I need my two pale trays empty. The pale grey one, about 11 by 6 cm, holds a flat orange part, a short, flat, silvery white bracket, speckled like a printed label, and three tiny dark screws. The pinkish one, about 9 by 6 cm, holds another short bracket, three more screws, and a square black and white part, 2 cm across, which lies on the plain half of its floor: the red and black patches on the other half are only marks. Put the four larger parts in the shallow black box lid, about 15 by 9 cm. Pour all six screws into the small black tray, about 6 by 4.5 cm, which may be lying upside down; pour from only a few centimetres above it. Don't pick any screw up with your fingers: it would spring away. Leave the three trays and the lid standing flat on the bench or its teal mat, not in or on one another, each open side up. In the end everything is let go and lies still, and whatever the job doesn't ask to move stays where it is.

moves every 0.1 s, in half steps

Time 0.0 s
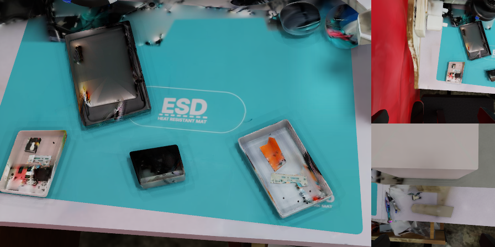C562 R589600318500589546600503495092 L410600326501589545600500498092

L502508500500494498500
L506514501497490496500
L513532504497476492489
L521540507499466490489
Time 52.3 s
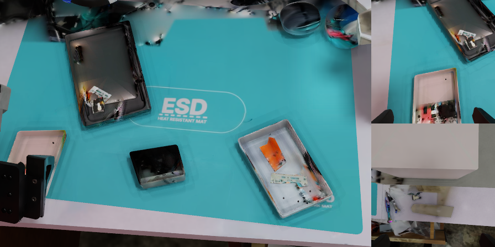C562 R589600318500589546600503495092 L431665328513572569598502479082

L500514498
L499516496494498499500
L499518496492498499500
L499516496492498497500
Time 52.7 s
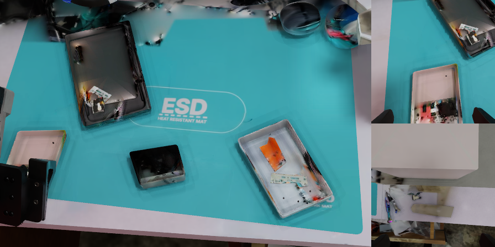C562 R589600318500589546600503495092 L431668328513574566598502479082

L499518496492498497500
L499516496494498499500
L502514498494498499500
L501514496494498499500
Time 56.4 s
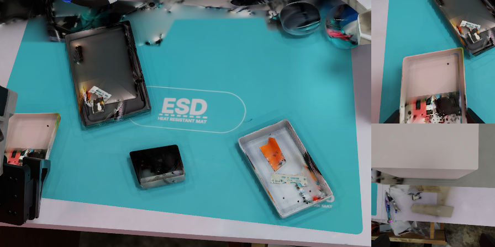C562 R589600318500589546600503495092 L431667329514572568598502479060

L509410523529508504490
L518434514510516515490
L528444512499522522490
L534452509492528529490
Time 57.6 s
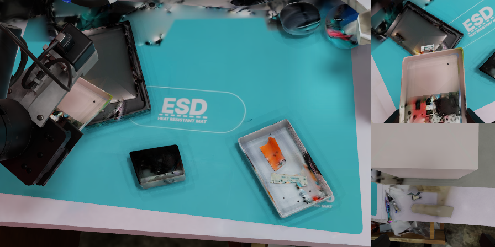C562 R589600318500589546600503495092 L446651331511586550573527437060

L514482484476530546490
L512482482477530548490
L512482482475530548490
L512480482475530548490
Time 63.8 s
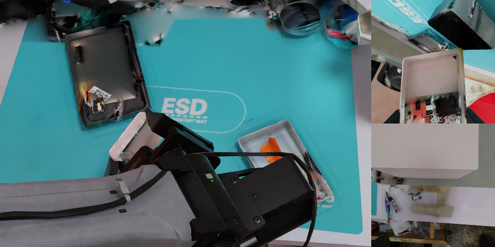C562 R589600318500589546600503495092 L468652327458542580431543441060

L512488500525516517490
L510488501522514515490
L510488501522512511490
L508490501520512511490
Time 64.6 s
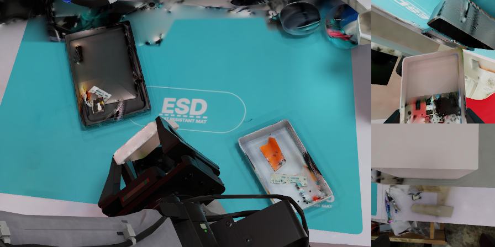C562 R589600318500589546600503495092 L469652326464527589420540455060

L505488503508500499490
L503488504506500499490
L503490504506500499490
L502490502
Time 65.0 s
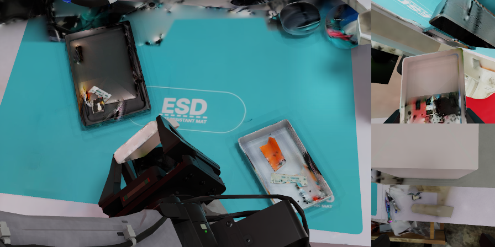C562 R589600318500589546600503495092 L469652326464527589420540455060

L502490502
L502490502
L502490502
L502492502
L502492502
L502494502
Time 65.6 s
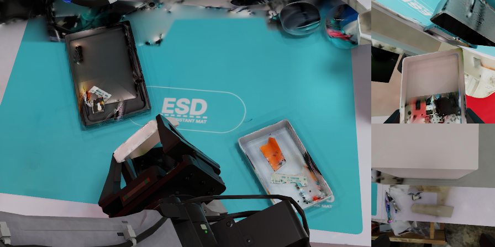C562 R589600318500589546600503495092 L469652326463525590420541456060

L502494502
L502496502
L502496502
L502496502
L502496502
L502496502
L502496502
hold
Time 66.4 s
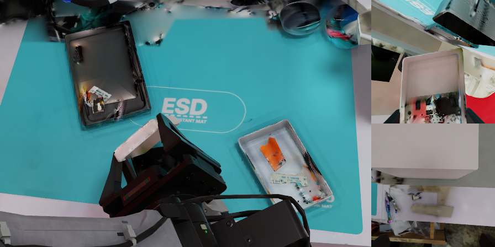C562 R589600318500589546600503495092 L470651326464525590420541456060

hold
L498492502497498494490
L497486505495494491490
L493470509486486484490
L490456514476478475490
L482450515469472466490
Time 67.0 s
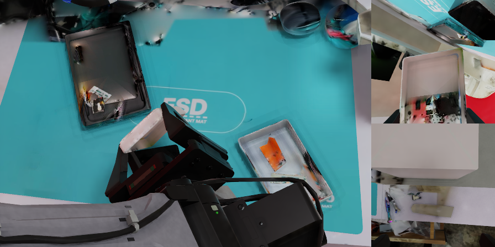C562 R589600318500589546600503495092 L472647328462530587425545452060

L467454511462468463490
L458470502460466461490
L459482496460466459490
L460492492459466457490
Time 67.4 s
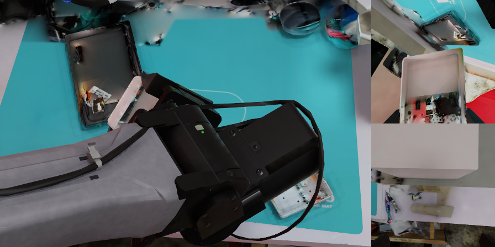C562 R589600318500589546600503495092 L468642331456548576441549435060

L462494487461466455490
L466492489463466453490
L470490486464466451490
L474488486466466448490
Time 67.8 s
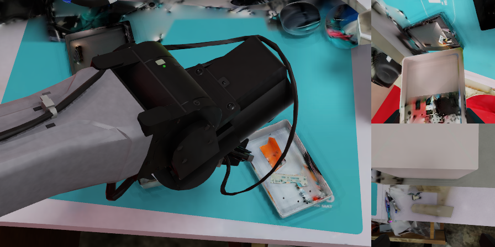C562 R589600318500589546600503495092 L463642333456566561462548421060

L476488485468466448490
L475492483476466447490
L475496481484466446490
L477502479492466445490
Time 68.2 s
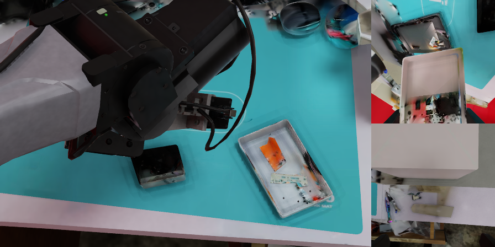C562 R589600318500589546600503495092 L458641334462578549484547413060

L475512479500464443490
L477522483506464443490
L483522492509462440490
L490516499515462437490
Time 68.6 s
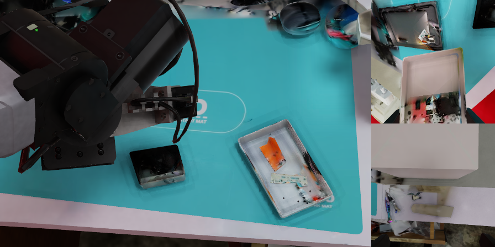C562 R589600318500589546600503495092 L451645331468584545508549413060

L495512505517462435490
L495512505519464435490
L497512507519464435490
L497510508521464436490
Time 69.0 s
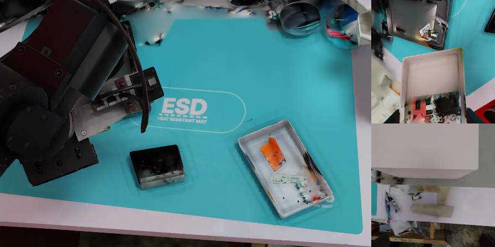C562 R589600318500589546600503495092 L445649330477586547533552421060

L500508512521464436490
L502506514523464434490
L502504516523464434490
L503502518525466434490
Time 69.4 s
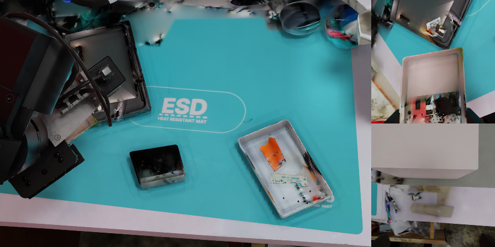C562 R589600318500589546600503495092 L440653329485585550557549434060

L503500520525466434490
L503498520527468433490
L503494522529468435490
L503492524529468435490
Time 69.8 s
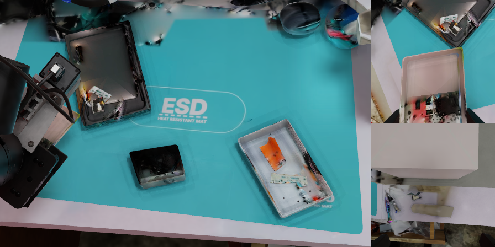C562 R589600318500589546600503495092 L435657329493583555578540451060

L504490526531468435490
L504488526531468435490
L504488526531470435490
L504486528531472437490
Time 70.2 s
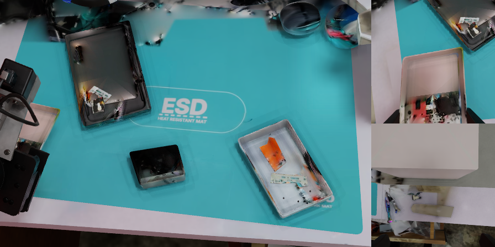C562 R589600318500589546600503495092 L430661328498579561592526470060

L504486528531474439490
L511500521523482448490
L518510515516490455490
L525502517513498464490
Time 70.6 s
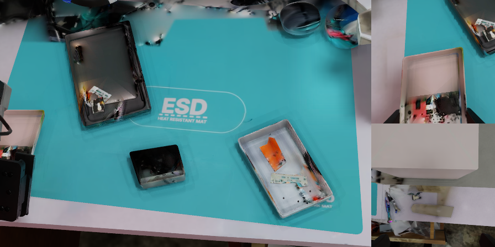C562 R589600318500589546600503495092 L427666328501577564598513484060

L526508512508504471490
L528508510505508477490
L525512508503510479490
L525512506501508482490
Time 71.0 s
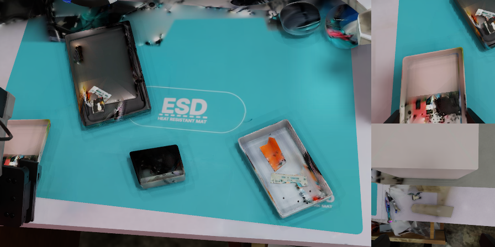C562 R589600318500589546600503495092 L428671327504578562598508483060

L523508507504508483490
L524500509506508483490
L524500509506508483490
L524500509504510483490
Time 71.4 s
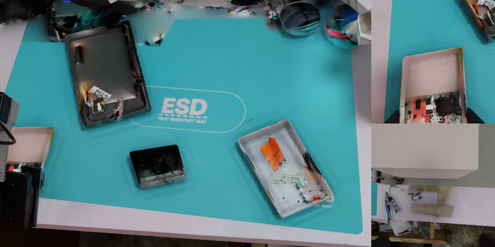C562 R589600318500589546600503495092 L428673326505580560598507483060

L521504507504510483490
L521502507504508483490
L521498507506508485490
L521494507506508485490
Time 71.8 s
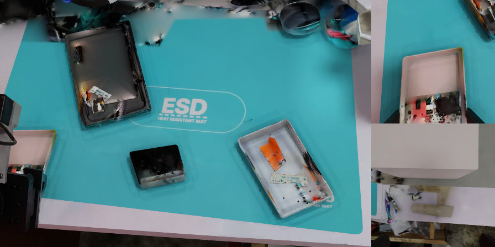C562 R589600318500589546600503495092 L428675326505580559598506482060

L521494507504508485490
L521494507504508485490
L521494507504508485490
L521494505504508485490
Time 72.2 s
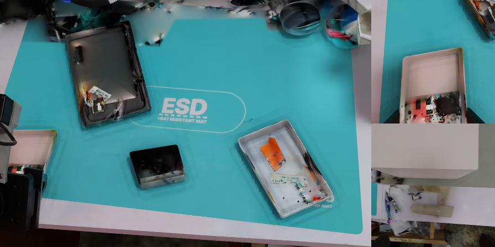C562 R589600318500589546600503495092 L428675326506580559598506482060

L521494505504508485490
L521494505504508485490
L521494505504508487490
L519494505504508487490
L519494505504508485490
L521494505504508485490
L521494505504508487490
L521494505504508487490
L519494505504508487490
L521494505504508487490
L521494505504508487490
L521494505504508487490
L521494505504508487490
L521494505504508485490
L519494505504508487490
L515494506504506489490
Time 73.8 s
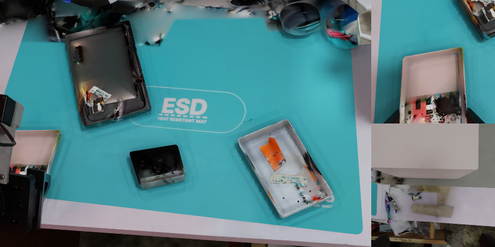C562 R589600318500589546600503495092 L429675326509580559598504481060

L511492506505504491490
L509494505503504492490
L509494507503504493490
L509494507503504493490
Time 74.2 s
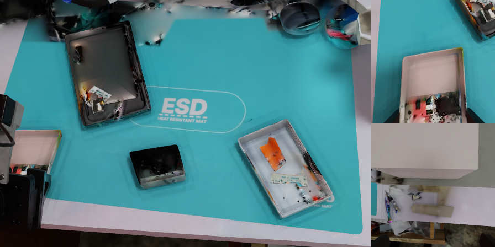C562 R589600318500589546600503495092 L430675326509580559598503480060

L509494507503504493490
L509492507505504493490
L509492507505504493490
L509492507505504493524
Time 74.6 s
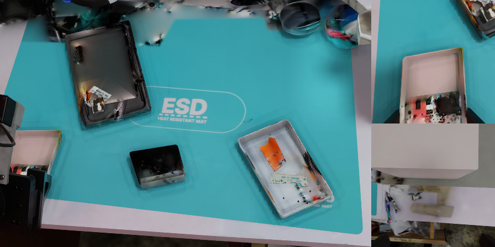C562 R589600318500589546600503495092 L430675326509580559598503480063

L509492507503502493524
L509492505503502493517
L507494505503502493500
L507494505503502493500
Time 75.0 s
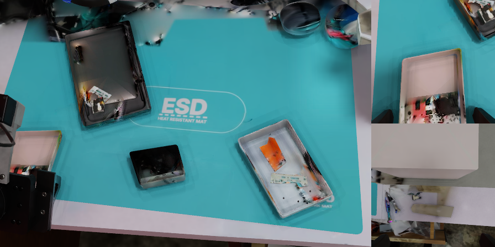C562 R589600318500589546600503495092 L430675326510580560598503480082

L507494505503502493500
L507480507507502495500
L506468511513502494500
L507434519527502492500
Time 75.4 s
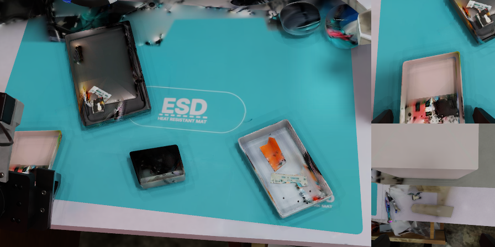C562 R589600318500589546600503495092 L430673327511578562598503480082

L508404527537502493500
L516394530540506494500
L526402525534510497500
L550434513517522506494
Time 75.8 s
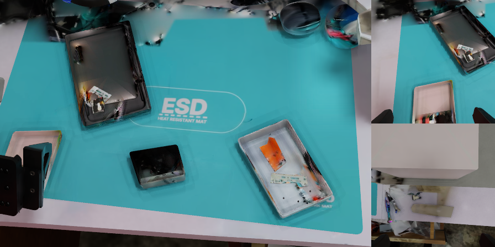C562 R589600318500589546600503495092 L432660331514564575597504478082

L572452506506530513494
L585466504495536521491
L583474502492536525495
L581488498486536530492
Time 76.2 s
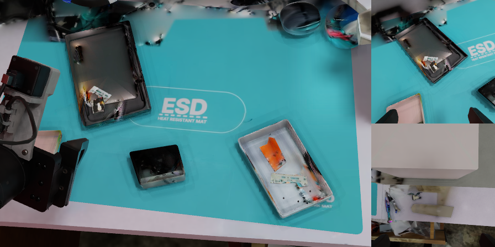C562 R589600318500589546600503495092 L446656331525567570590511458072

L578496493485536533494
L579496490483536533491
L577494491483536533494
L577494491485536533491
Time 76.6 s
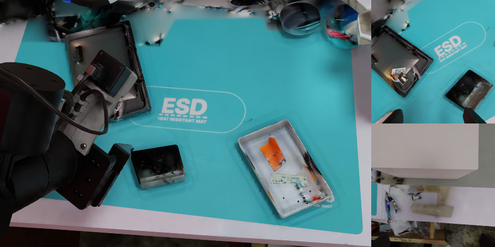C562 R589600318500589546600503495092 L461656330529576558576519438061

L577496489483536533494
L577500487483538535491
L577500485483538535494
L576500483483538535492
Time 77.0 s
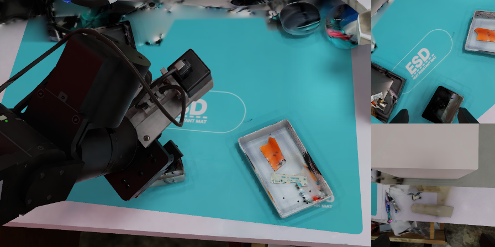C562 R589600318500589546600503495092 L476656329529584546559523422051

L574500481481538535494
L574500481481540535491
L572500479481540537494
L569502474479542537492
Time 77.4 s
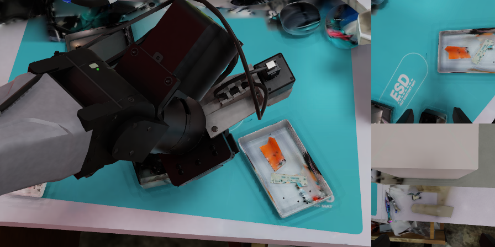C562 R589600318500589546600503495092 L491656329525590535538524411040

L568504470479542537494
L566506468477542540491
L564506466476542540494
L558512465476542540492
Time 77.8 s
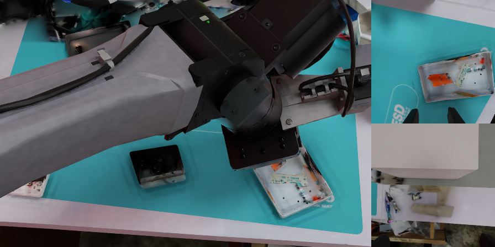C562 R589600318500589546600503495092 L507656329518595525515522404030

L549514461473540538495
L518514459476528532500
L500528460476522528500
L486538460475518524500
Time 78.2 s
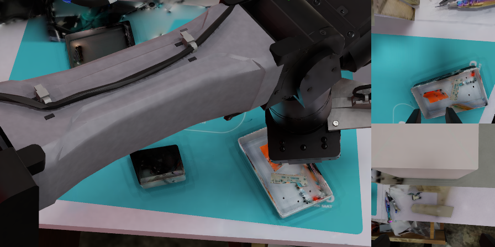C562 R589600318500589546600503495092 L514659327510598517499518402027

L491534467479514519500
L491534469480512513500
L492528471481510511500
L492524473483508507500
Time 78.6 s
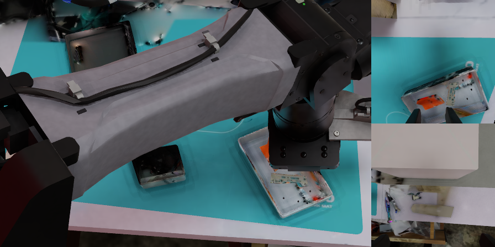C562 R589600318500589546600503495092 L513664326507599513494513401027

L492526475483506507500
L491526477483504507500
L491524477485504506500
L493526477485504506500
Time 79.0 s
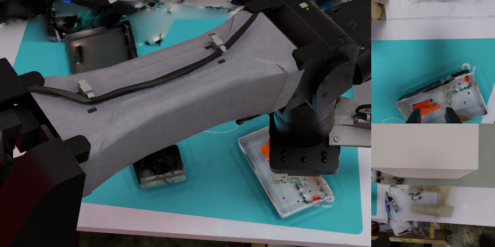C562 R589600318500589546600503495092 L514666325507599510492510401027

L493528477485504506500
L493530479485502506500
L491526479487502506500
L491520481489502506500
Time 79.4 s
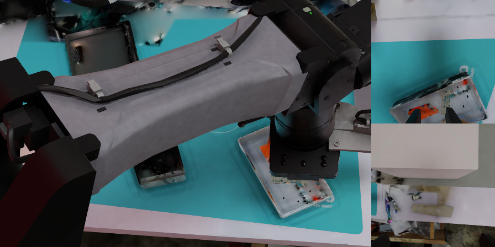C562 R589600318500589546600503495092 L514668325506600508490509401027

L491514481489502506500
L491514481489500506500
L491514481489500506500
L491514481489500506500
L491514481489500506500
L491514481489500506500
L491514481489500506500
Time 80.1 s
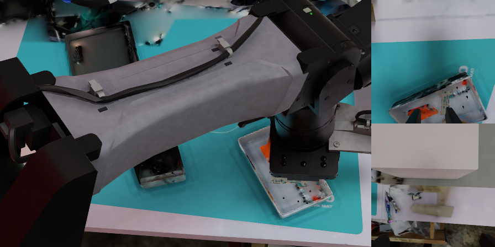C562 R589600318500589546600503495092 L514669324506600507490508401027

L493512483490500503500
L492506487492500503500
L492500489494500503500
L491500491
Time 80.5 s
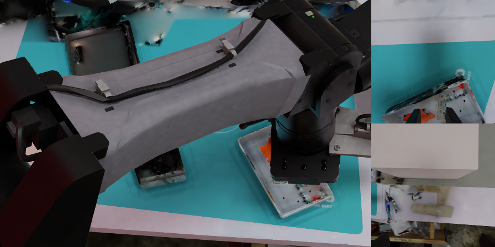C562 R589600318500589546600503495092 L514670324506600505490506401027

L491500491
L491500491
L491500491
L491500491
L491500493
L491500493
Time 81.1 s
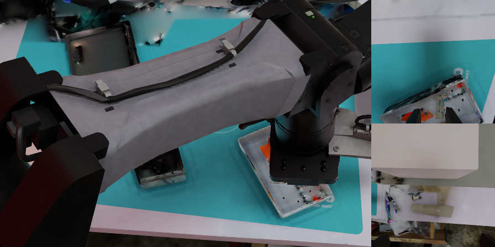C562 R589600318500589546600503495092 L513670323505600504490505401027

L493500495
L493498495
L493500495
L493498497
L495500497
L495498497
L493504495497500505500
L491510495497502507500
L489514494495504507500
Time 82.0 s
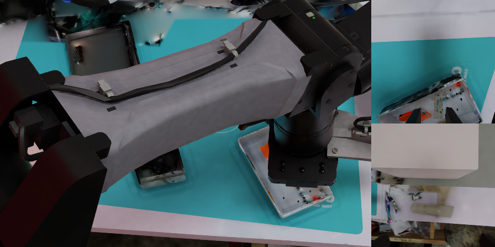C562 R589600318500589546600503495092 L513671323504600503490504401027

L491516493495504507500
L493510495497504507500
L495504497
L496498499
